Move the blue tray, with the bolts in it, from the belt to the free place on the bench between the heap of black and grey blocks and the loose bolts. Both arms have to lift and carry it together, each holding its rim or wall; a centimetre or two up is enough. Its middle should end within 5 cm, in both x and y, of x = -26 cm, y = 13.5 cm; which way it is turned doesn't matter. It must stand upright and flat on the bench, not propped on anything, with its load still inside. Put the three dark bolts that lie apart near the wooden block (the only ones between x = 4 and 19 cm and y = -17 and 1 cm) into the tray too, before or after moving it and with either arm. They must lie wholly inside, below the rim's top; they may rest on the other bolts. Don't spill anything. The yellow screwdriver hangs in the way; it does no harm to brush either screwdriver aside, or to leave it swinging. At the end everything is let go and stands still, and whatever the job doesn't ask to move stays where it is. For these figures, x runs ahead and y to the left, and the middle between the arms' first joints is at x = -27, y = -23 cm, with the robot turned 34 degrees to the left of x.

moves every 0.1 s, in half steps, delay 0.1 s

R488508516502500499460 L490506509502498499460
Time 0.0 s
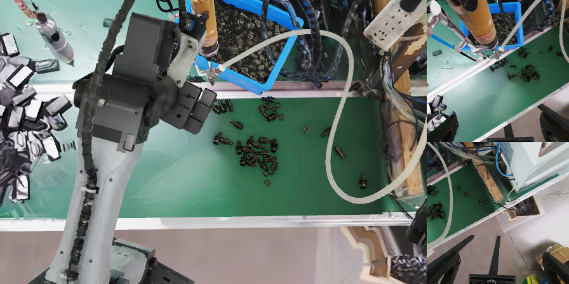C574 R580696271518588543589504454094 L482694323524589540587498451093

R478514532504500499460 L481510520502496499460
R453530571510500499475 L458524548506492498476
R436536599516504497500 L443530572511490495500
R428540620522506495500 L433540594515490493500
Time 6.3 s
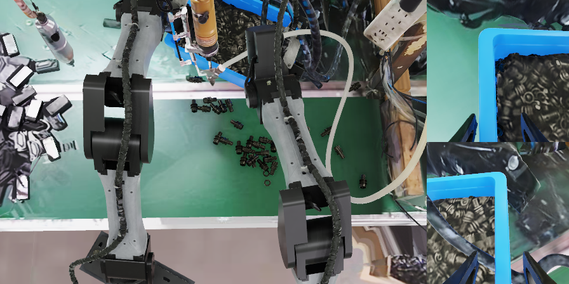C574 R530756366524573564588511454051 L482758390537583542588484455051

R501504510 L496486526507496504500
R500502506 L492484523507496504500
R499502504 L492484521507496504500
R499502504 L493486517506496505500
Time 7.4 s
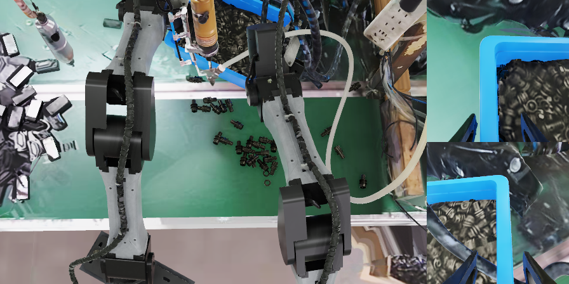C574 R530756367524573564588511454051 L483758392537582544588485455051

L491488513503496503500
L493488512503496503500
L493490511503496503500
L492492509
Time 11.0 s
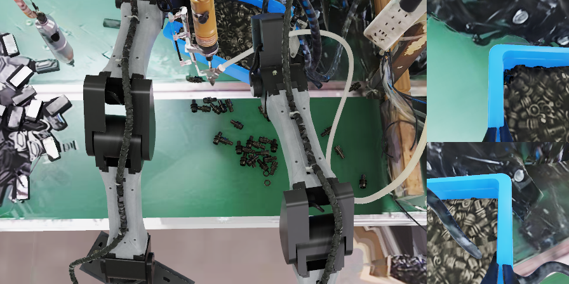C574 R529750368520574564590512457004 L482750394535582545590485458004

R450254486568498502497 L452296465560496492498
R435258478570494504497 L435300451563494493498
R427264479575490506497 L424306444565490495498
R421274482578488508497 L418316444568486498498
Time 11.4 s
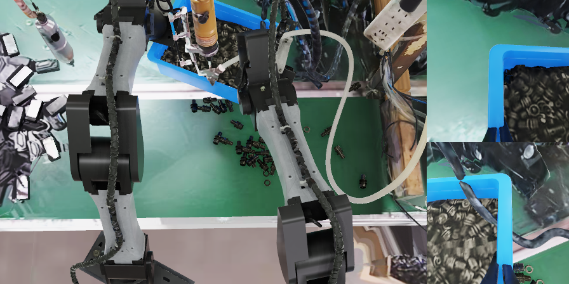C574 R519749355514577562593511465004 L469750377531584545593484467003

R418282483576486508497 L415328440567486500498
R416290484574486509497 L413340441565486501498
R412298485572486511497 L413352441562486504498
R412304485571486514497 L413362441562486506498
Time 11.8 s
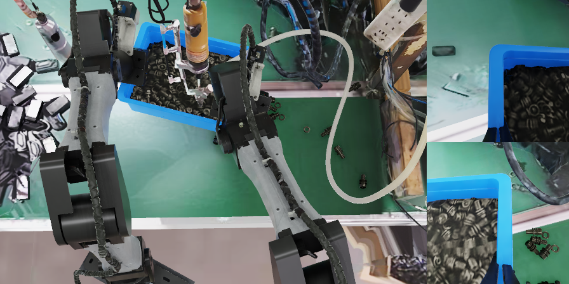C574 R505749341503576565597513479004 L452748356522584550597486481003

R411310483569488514497 L412372437559488507498
R411314481568488517497 L411380435557488510498
R414318487566492517497 L419386447554494513498
R422322490565496520497 L428394457552498513498
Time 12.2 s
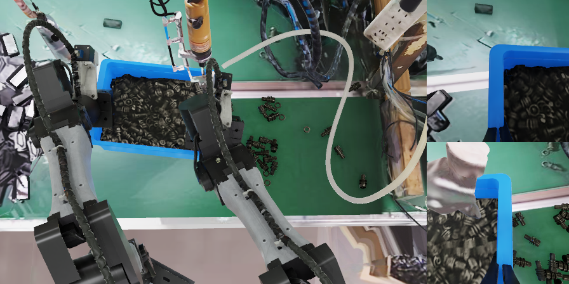C574 R491750329492575566599515495004 L436748335513583554599487496003

R434328502563502521497 L442402474548502514498
R443332505561504521497 L449412484546506515498
R458344521561508521497 L468424506546510513498
R471354536561512521497 L480434525546514513498
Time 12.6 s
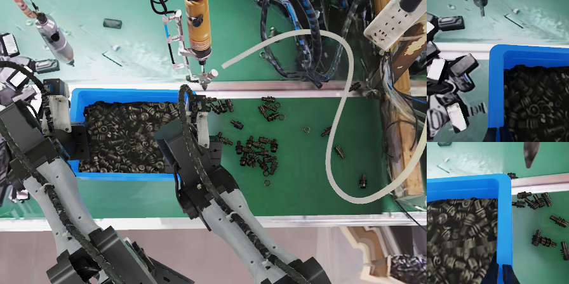C574 R481752320487575565599516502004 L427750322508583555599488503003

R482358551561514521497 L491440545546514515498
R486360563561516521497 L494442556548516514498
R490380557553514517497 L495448552543514510498
R490404549543512512497 L495456545534512508498
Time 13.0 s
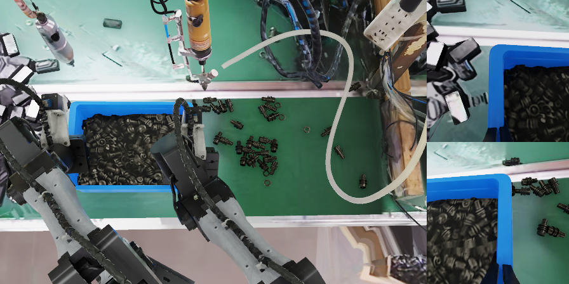C574 R482756317487575565599515502004 L427755319509583554599487503003

R494432535531510507497 L500468534525510507498
R500462519519506500497 L504482520516508504498
R506486505510506497497 L506494505509504501498
R514512490500504492497 L511506495500504500498
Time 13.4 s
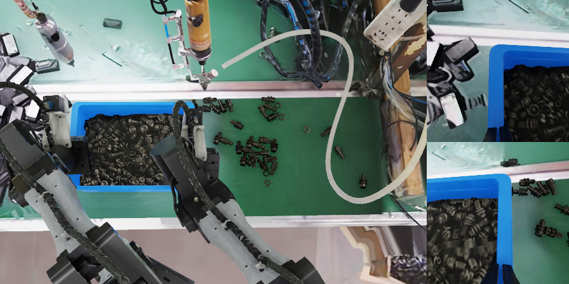C574 R482756317488575566599513502004 L428755319510583555599486503003

R516520483495504491497 L512508490498504499498
R518530478491504490497 L514512485494504500498
R514516490498504494497 L509504495500506500498
R506500500506506498497 L506498505505506503498
R506502500506506498497 L506498505505506503498
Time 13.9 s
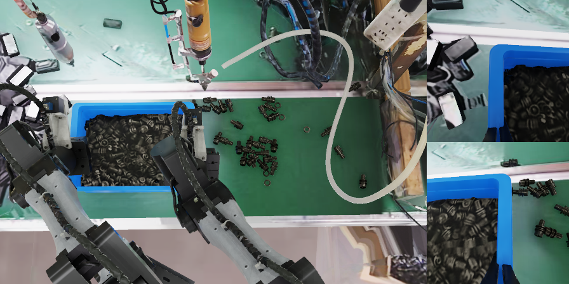C574 R482756317489574566599513503004 L428756320510582556599485503003

R508502500503506497497 L507498502503506503498
R508500500503506497497 L506498500503506503498
R508500500503506497497 L506498500503504503498
R508500500503506497497 L506498500503504503498
R508500500503506497497 L506498500503504503498
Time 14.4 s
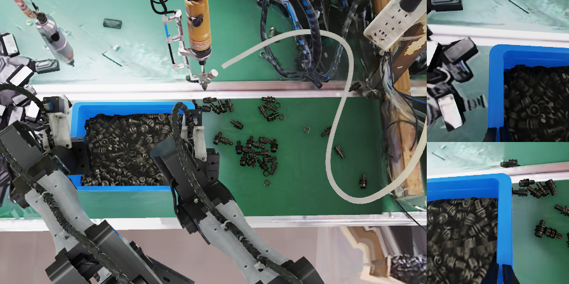C574 R482756317489574566599513503004 L428756320511582556599485503003

R508500500503506497497 L506498500503504503498
R508500498503506497497 L506498500
R506500498503504497497 L506498498
R508500498 L506496498
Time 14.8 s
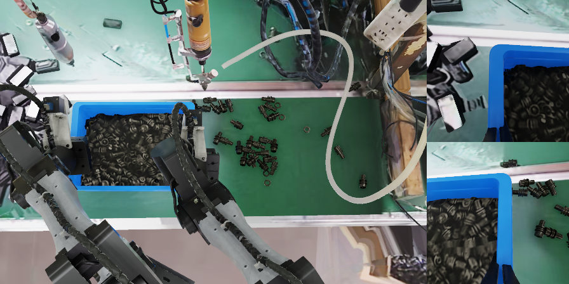C574 R482757317489574567599513502004 L428756320511582557599485503003

R508500498503504497535 L506496498501504502536
R508500498503504497535 L506496498501504504536
R506500498502504499524 L506496498501502502524
R501500496 L504496499
R498502494 L506496498
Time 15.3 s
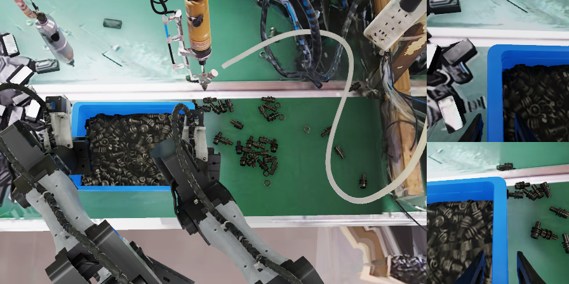C574 R484756318492573568599511500038 L428756320510582556599488500038

R498500494 L506496498
R496484495 L506478498
R498466492 L506460498
R498436494 L506418498
R497404497 L504380501
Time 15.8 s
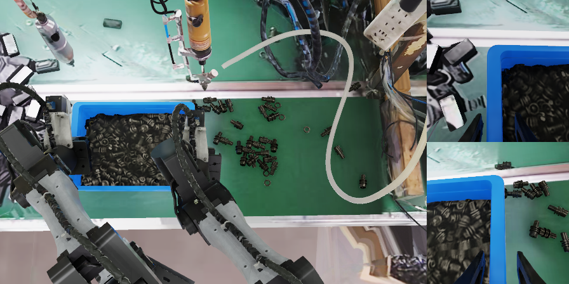C574 R484757317493574567600510500038 L428753320509582557599488500038

R518396499501508504500 L489360493501500502500
R542408493499516504500 L481364481497500503500
R593444488492534502500 L475402468491498505500
R630472487485548500500 L471434461489498505500
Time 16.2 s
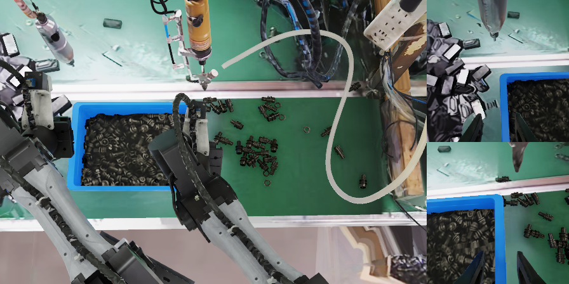C574 R487745318496574568599511494038 L422729323503579561600497499038

R670484496484564501500 L489474464487498500500
R689486501482574501500 L502494472488500495500
R698500511482580501500 L511504482491500492500
R699512523482582503500 L509502487493498492500
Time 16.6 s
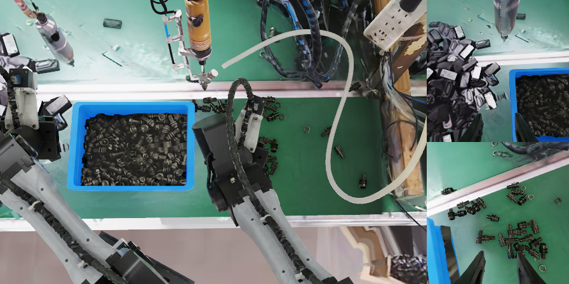C574 R516746321520579558590509458038 L420726320501582558600500499038

R685538531482576501500 L506498492498496492500
R673564531477572501500 L504496493498496494500
R635564525480558502500 L505494494498496494500
R608550524484546503500 L505494494498496494500
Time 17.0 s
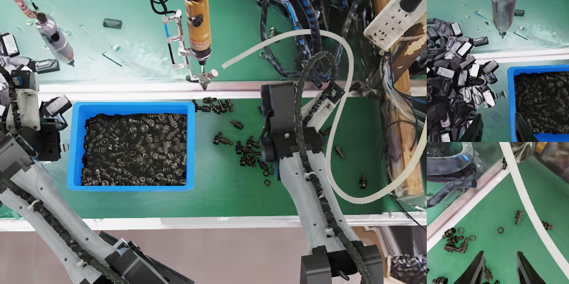C574 R546755329539583539566504425038 L420726319501582557600500498038

R564528512490530501500 L505494494498496494500
R534516502494518500500 L505494494500496494500
R510508493494508500500 L505494494500496494500
R503502491494504502500 L503494495500498494500
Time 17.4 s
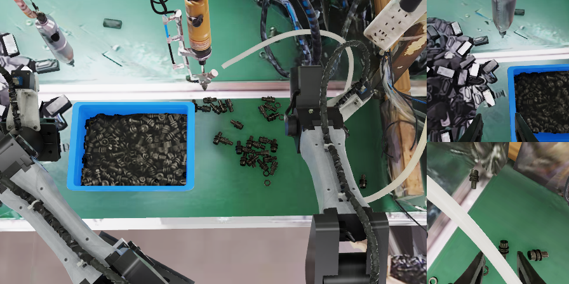C574 R555760332544584532556502417038 L420726319501582557600499499038

R503498491 L503494497500498494500
R502496493 L503494497501496496500
R502496493 L503494497
R502496493 L503494497
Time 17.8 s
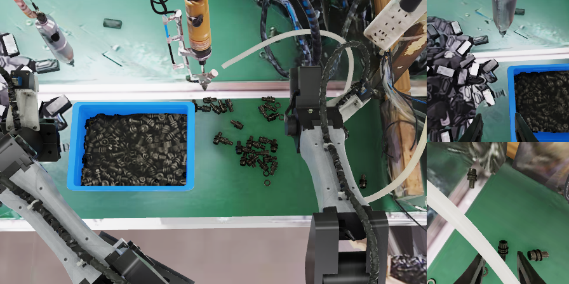C574 R555760332544584531555502417038 L420726319501582557600499499038

R502496493 L503494497
R501496491 L503494497
R501496491 L503494497
R500498494 L503494497
R500498494 L504494499
R499498496 L502494499
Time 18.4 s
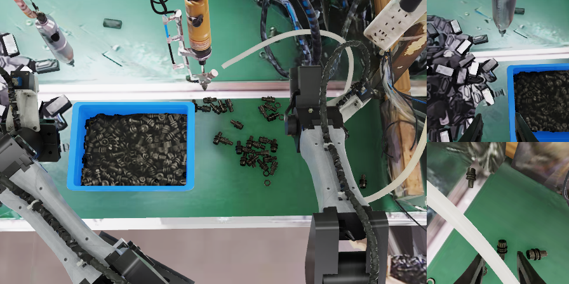C574 R555760331544584531555501417038 L420726319502583556600498499038

R501498496 L502494501
R501498496 L502494501
R501498496 L502494501
R501498496 L502496501
R501498496 L502496501
